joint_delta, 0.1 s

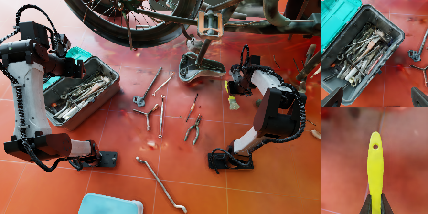R joints -11 94 62 -46 -9 -16, 329 -347 79, 24 11 -97, 12 -99 -8, 12. L joints 12 77 98 -85 6 12, 273 352 314, 46 -2 -89, -3 -100 1, 94. Camera -154 -4 860, 45 2 -89, 2 -100 -1

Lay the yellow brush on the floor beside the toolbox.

R546457460526501599488
